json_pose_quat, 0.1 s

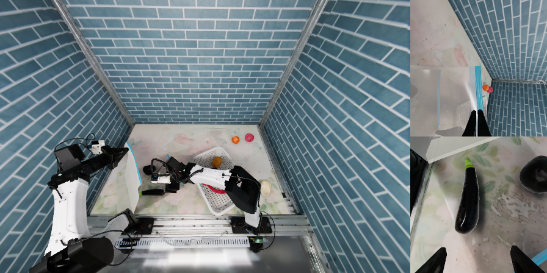R 183 149 93, -4 64 -77, 100 10 3, 72. L 286 325 285, 80 -45 -40, 24 -37 90, 3. Camera -57 -61 801, 64 -1 -77, -1 -100 1
{"right": {"position": [0.183, 0.149, 0.093], "rotation": [0.243, -0.629, -0.699, -0.238], "gripper": 0.072}, "left": {"position": [0.286, 0.325, 0.285], "rotation": [0.442, 0.760, 0.347, 0.326], "gripper": 0.003}}

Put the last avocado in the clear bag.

{"right": {"position": [0.191, 0.101, 0.145], "rotation": [0.220, -0.588, -0.746, -0.222], "gripper": 0.083}, "left": {"rotation": [0.442, 0.761, 0.347, 0.326], "gripper": 0.000}}
